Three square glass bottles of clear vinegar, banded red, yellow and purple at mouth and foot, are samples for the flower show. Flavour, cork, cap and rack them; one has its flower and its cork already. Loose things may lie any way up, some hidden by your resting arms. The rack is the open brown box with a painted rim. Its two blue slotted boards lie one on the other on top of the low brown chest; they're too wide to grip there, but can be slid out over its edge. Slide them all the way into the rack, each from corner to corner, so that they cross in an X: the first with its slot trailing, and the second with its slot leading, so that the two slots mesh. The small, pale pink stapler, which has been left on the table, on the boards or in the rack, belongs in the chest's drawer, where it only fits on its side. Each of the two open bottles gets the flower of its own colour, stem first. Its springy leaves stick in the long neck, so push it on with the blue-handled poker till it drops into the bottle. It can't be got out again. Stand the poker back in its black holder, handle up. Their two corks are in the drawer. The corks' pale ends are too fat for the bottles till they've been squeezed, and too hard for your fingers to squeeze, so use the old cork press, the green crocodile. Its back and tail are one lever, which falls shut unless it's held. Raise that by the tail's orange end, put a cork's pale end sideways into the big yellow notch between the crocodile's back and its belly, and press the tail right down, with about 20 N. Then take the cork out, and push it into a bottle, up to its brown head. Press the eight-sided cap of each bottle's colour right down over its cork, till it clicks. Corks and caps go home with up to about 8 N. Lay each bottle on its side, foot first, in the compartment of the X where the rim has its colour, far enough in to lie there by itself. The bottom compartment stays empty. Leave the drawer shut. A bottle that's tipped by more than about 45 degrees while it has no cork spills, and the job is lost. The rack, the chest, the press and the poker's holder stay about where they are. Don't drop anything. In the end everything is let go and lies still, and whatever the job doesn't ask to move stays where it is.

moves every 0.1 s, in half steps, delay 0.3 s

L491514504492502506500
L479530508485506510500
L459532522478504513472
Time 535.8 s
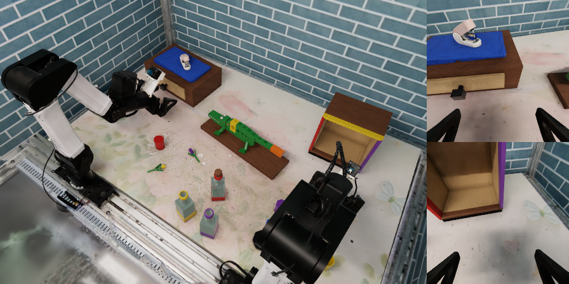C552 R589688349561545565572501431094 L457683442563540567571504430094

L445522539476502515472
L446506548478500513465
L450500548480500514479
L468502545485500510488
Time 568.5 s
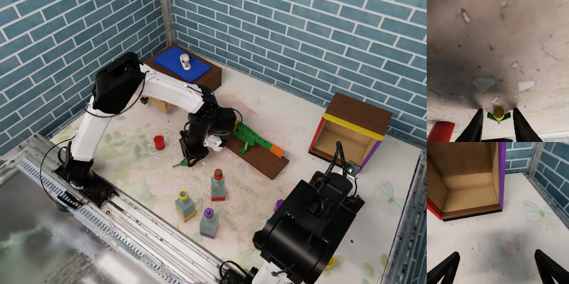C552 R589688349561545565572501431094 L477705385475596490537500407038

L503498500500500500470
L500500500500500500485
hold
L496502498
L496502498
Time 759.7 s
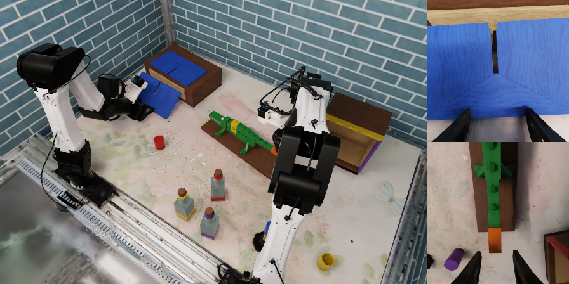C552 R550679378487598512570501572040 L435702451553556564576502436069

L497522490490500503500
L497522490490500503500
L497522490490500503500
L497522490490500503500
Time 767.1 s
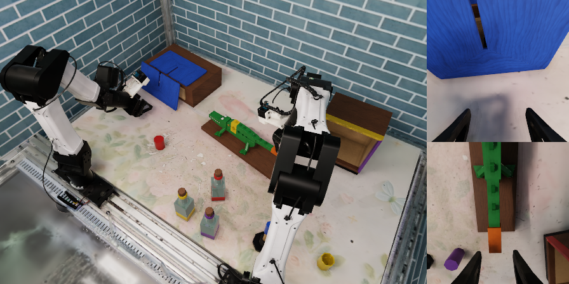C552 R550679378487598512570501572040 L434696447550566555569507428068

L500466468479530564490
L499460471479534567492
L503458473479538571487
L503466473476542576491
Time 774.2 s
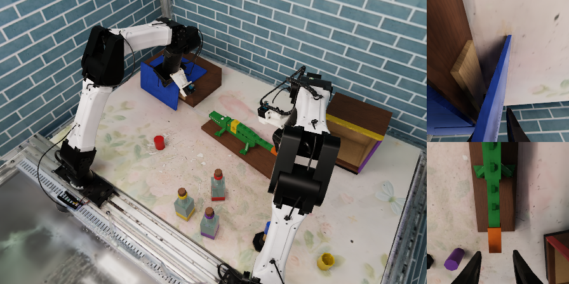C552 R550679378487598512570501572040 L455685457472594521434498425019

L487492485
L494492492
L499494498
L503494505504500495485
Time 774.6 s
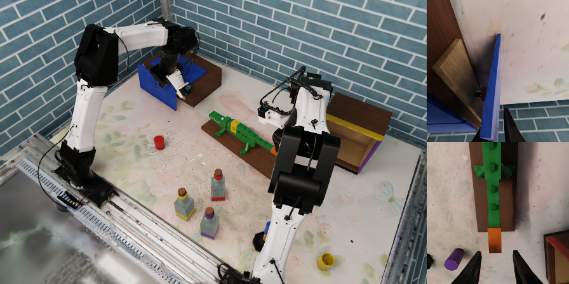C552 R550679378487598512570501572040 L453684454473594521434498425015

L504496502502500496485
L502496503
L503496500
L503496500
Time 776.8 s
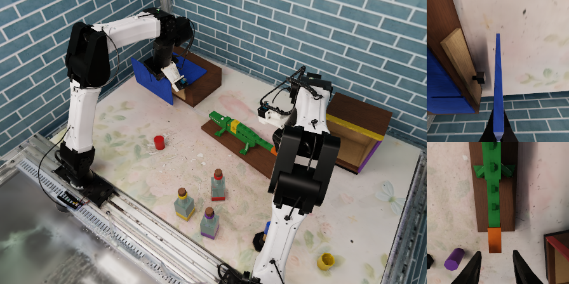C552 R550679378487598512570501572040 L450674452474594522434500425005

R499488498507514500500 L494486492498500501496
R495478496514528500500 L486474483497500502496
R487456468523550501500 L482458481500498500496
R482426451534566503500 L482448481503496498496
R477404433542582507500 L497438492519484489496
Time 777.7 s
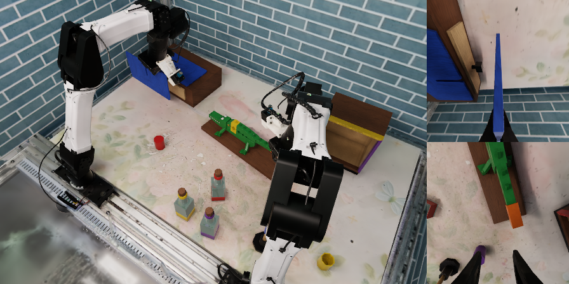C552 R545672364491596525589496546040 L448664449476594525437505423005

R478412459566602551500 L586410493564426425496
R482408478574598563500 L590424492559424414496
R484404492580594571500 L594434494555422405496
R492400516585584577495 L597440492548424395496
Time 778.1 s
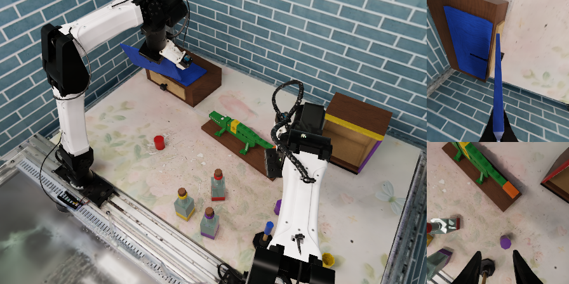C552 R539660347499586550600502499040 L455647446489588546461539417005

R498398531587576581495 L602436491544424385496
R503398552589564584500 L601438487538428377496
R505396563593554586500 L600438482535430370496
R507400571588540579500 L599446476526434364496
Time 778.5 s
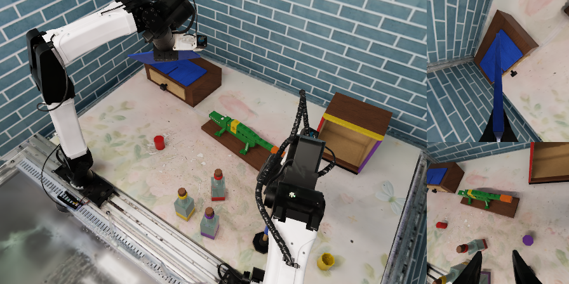C552 R536649341505565576585538462037 L468637440505576565509564424005

R509394572588530572500 L596446473521438357496
R511394573584522563500 L594450470513442353496
R511400573579516556500 L590452465509446351496
R509410572570512551500 L587456457503452348496
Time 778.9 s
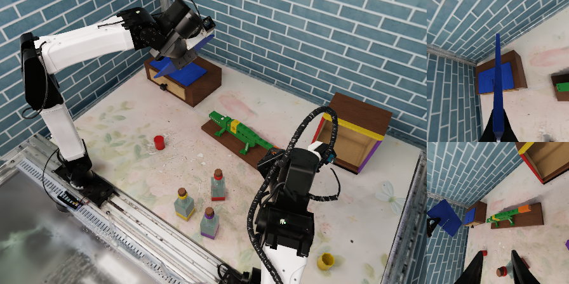C552 R535645347507540591550578462036 L480631433521560577562553442005

R513414570567510546500 L582460454496456346496
R514420564562508539500 L576466448490462345496
R515428558558506533500 L571468445485466344496
R512438548549504524500 L568476440479472346496
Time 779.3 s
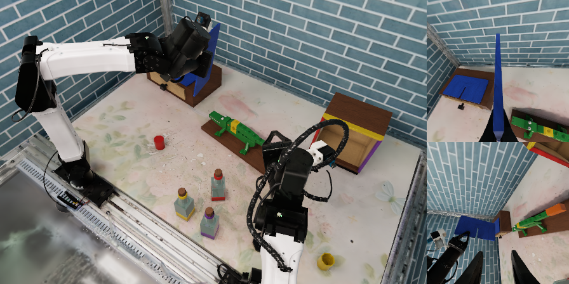C552 R535642358507521598520595478036 L492630424535541584591506459005

R511442539543504519500 L567486435474476349496
R507450534533502508500 L569504431468482356496
R503458532523502501500 L571524427465488361496
R501456522520502498500 L567538425463496376496
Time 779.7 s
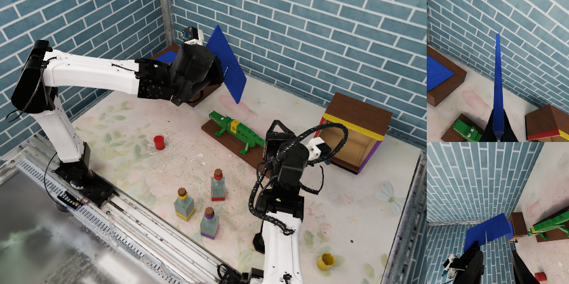C552 R537644368507512599501599488036 L502628414545522587579445473005

R500446514521502495500 L563540423463502386496
R503432508525504494500 L553534430467504406496
R505430507527504493500 L548532436473506424496
R505430507527504493500 L537530452480506448496
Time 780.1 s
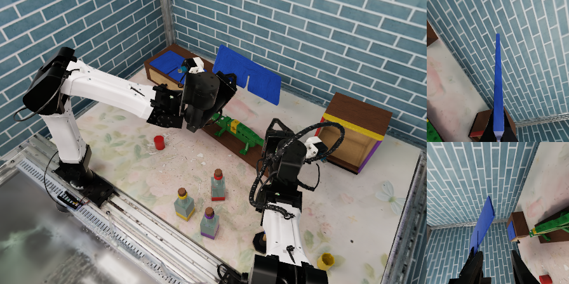C552 R537648372506513599496599488036 L512632401551509586537408488005

R505430507525504494500 L531530464487506468496
R505438507523502494500 L519522479492504479496
R502450503519502496500 L515518487494502485496
R501468502512502496500 L512516489495502486496
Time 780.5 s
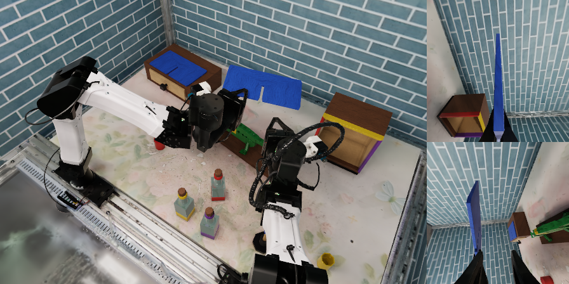C552 R538646373507510599497599490036 L519636392555503583507400498005

R500484500506502498500 L512516489497502490496
R500494500 L512516489497502490496
L512516489499502491496
L510516490499502491496
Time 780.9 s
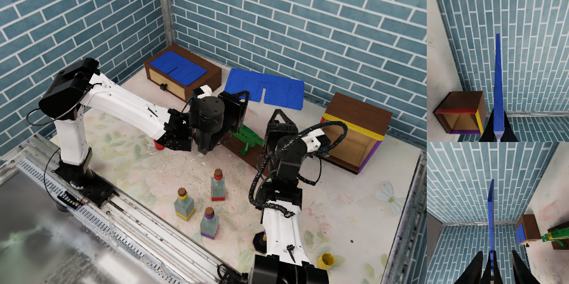C552 R538640373508502600499600498036 L519637391556502583503400501005

L505508494498500494496
hold
hold
hold
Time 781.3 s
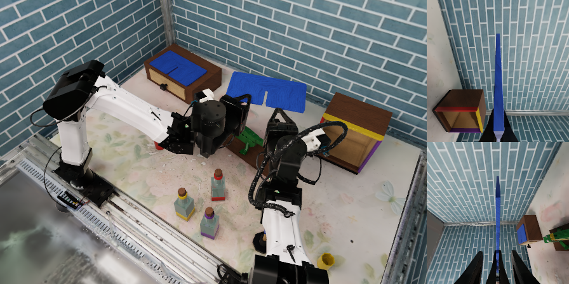C552 R538639373508501600499600499036 L521639390557501582501400501005

hold
hold
L500504500
L500504500
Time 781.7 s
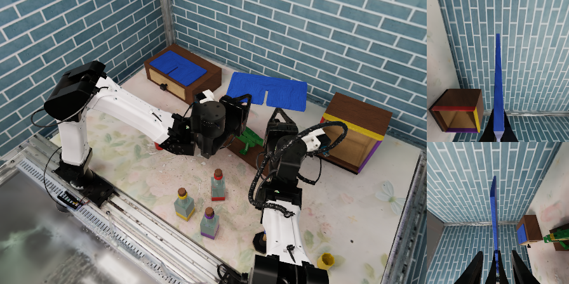C552 R538639373508501600499600499036 L521638390556501583498400502005

L500504500
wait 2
R505498507496498501500
R509496516492496499500 L500504500
R510492527494496499500
R504500537497498500500
R502518540494498499500
R500518542
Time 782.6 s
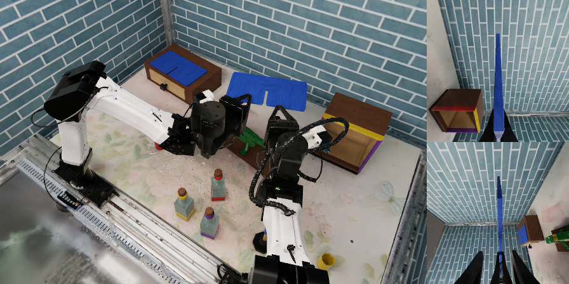C552 R539636375508500600499600500036 L521638390556501583498400502005

R501506539
R498496536503498498500
R499496523
R499496513
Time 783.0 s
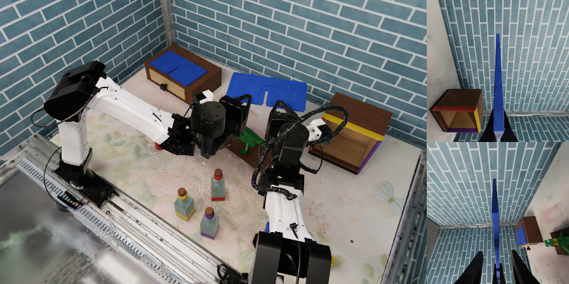C552 R540639381507505600498600495036 L521638390556501583499400502005

R499496506503500498465
R500496503502500499465
R501498504502500499485
R500496503
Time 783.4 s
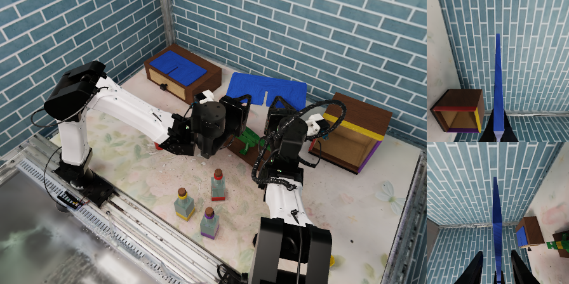C552 R540639384507504600498600496025 L521639390556501583499400502005

R500496503
R501496502
R501496502
R501496502
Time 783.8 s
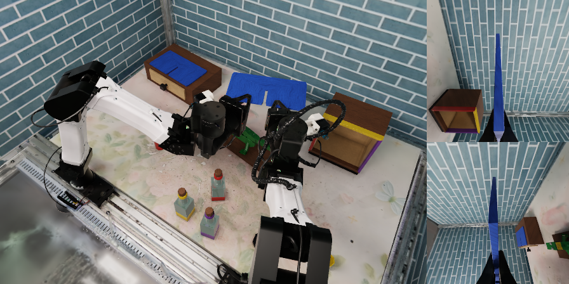C552 R539639384507504600500600496005 L521638390556501583498400502005

R501496502
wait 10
L502502499501502502526
L502502499501502502526
R511496512 L486504483501500502519
R519504523499498496496 L470504472499496498500
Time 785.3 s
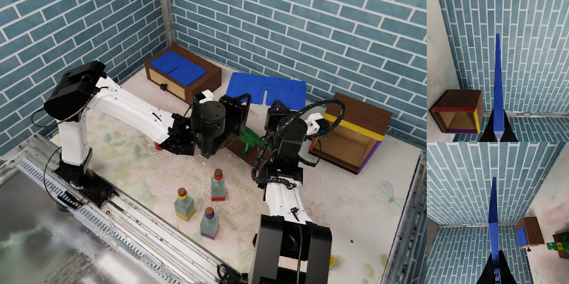C552 R539639384507504600499600496005 L521638390556501583498400502008

R536512513499504496496 L470508458501506509500
R551504496502512496496 L476504449502516516500
R576498458505520494496 L482502506506528533500
R595502433504526492496 L491504563508538546500
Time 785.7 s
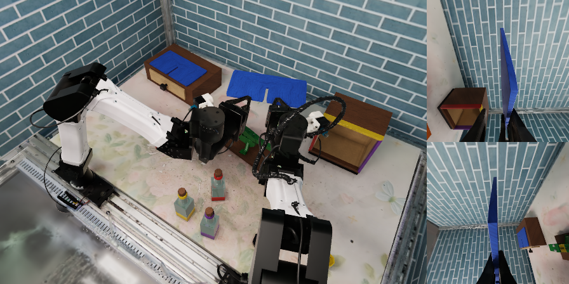C552 R541640387508505600497600495005 L520642386558502582505400500030

R606518400500528483496 L486512618510540552500
R599528380499526474496 L483518642510540552500
R576550379490514448496 L478528638512542551500
R556566389479502426496 L477530627510544549500
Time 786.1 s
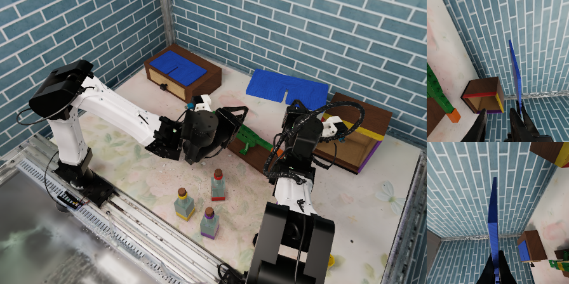C552 R555639383521503598497600497005 L517645386567512573525403493030

R540582401468494407496 L472530626510542549500
R528586411464490398496 L467524626511542546500
R518596426462490402496 L467512629511540543500
R512610435459494409496 L470504634513540540500
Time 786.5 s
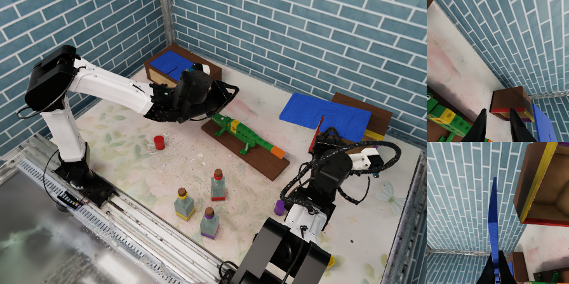C552 R574646363537502593515598491005 L512653413570531564552416484030

R503606449466498431496 L467516634513540542505
R495592459472504451496 L460530634511540546505
R483564476482504468496 L451536631510538549500
R475548486487506482496 L445532633512538551500
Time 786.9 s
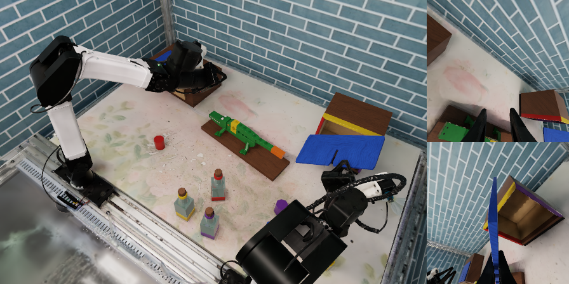C552 R583664350541507591549583472005 L504659437569548555569433472031

R482530503490502490496 L437532628512538551500
R486522518491496494496 L430534629511536553500
R491518511492496496496 L420536626509536555500
R493514505495496496496 L416540624511534556500
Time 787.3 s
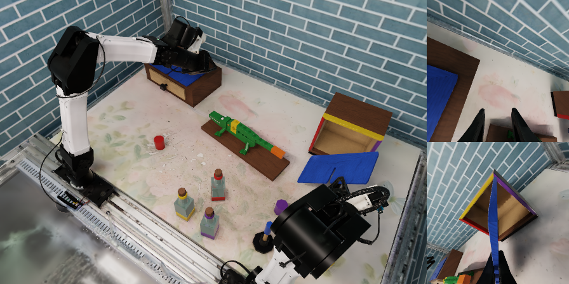C552 R583675348545511589556574463005 L495667460561564546579454458034

R488518496493496497496 L417534611511532553500
R485520493493496497496 L419532597510528549500
R485516493493496497496 L435522574512520541500
R485516493493496497496 L447512557515512531500
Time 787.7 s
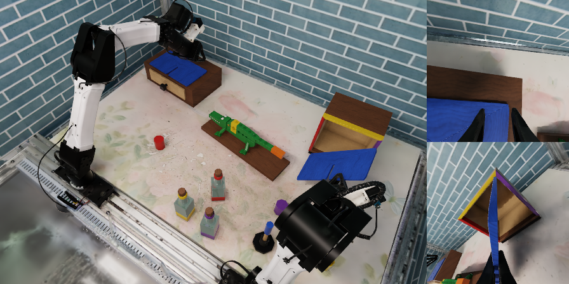C552 R584676350545510589557573463005 L485673482549577541580479443034

R485516493493496497496 L467510536510504517500
R487514495494496499496 L481506528508496504500
R489512495 L490498527506492498500
R493506497 L490492527507490495500
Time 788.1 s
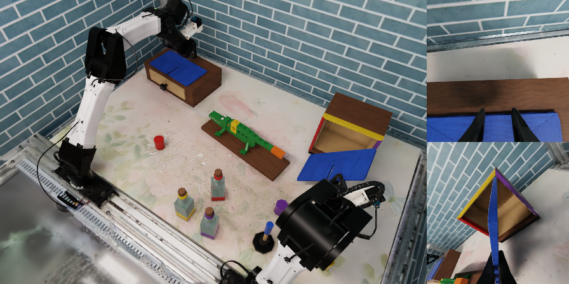C552 R583676350545511589558572462005 L477678492538584538573498431034

R494504499 L490492527507490495500
L490492527507490495500
L490492527507490495500
L490492527507490495500
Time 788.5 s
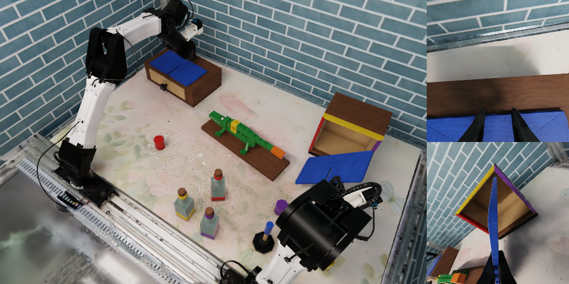C552 R582678349544512589559571461005 L477679492538584538572499431034

L490494524505490497500
L492496520503492498500
L495498513502494496500
L500496507
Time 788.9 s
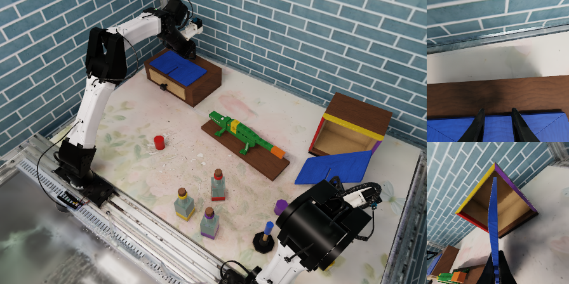C552 R582678349543512589559571461005 L477679493538584540573500431034

L505492504
L504492499
L503494498
L502496496
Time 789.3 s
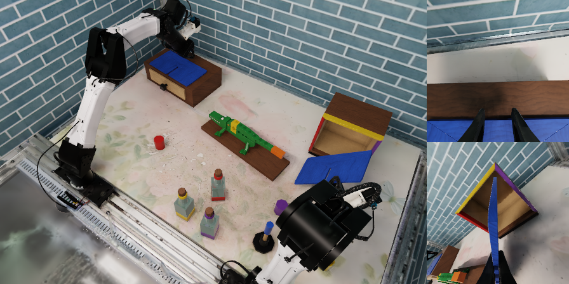C552 R582678349543512589559571461005 L475679496537583542575500434034

L502496496
L502496499
L500496497
L500496497
L500496497
L499496498
L499496498
L500496497
L500496497
R509500509498502501496 L505504497
R517502517497502502496 L510512497500500503500
R521496527 L511522495
R524492534500500500496 L511528495498500504500
R519496526 L507544490492500506500
R513504515 L500552486489500508500
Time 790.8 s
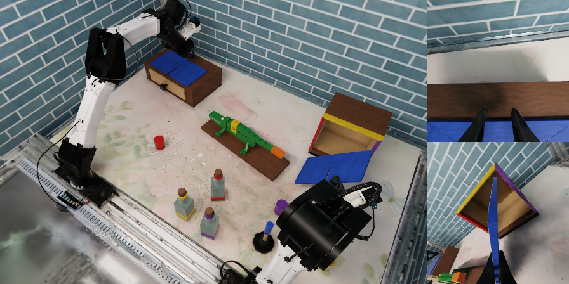C552 R583677350543512589559571462005 L475679496537583542575500434034

R509504509 L490562483485498510500
R507500507 L479572478482496513500
R507500507 L471568469480496514500
R507500507 L467558464480498514500
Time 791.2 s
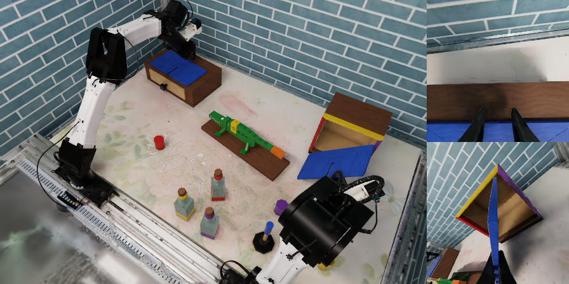C552 R584676353543511590560571463005 L476681495537583542575500434034

R506500505 L460552455479498515500
R505500504 L455552444476500517500
L448552434472500520500
L443552430471500521500
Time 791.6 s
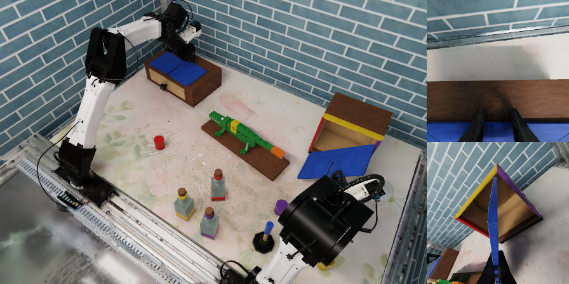C552 R585676354543512590559571462005 L476683494536584541575500434034

L439552428470500524500
L438554426469500525500
L437552429467500523500
L437554429469498522500
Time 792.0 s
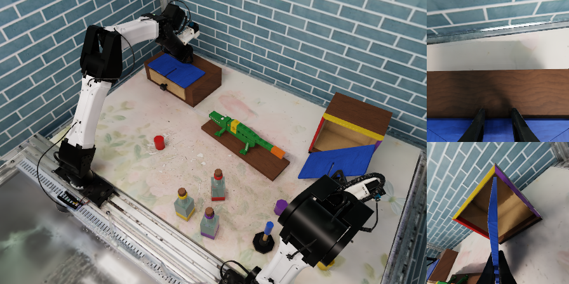C552 R585677354543513589559571461005 L473682491535584541575500434034

L443554437471498521500
L451554444471498521500
L466538463480500514500
L477522475489500508500
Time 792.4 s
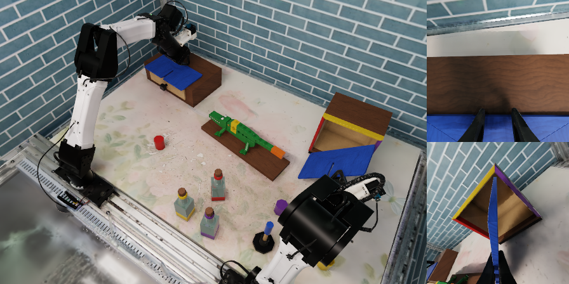C552 R585677354543513589559571461005 L470681487534586538575500434034

L488500484495502503500
L497478492503502498500
L504458499510502493500
L510438507516502488500
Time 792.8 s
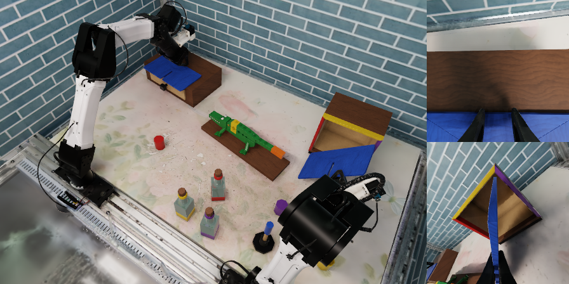C552 R585677354543513589559571461005 L469681486533586538576500435034

L511432512519502489500
L511434512517502490500
L509452506511502492500
L504468502508502494500
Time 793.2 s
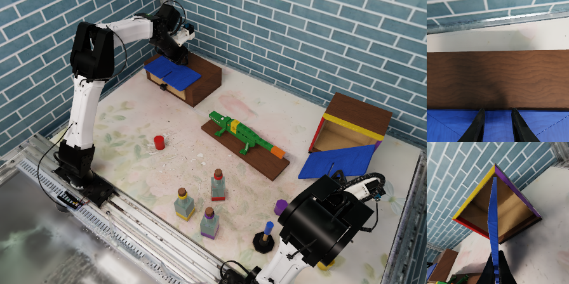C552 R585677354543513589559571461005 L469679486534585540576500435034

L503476500505502497500
L504478499505502497500
L504476499
L503476500505502497500
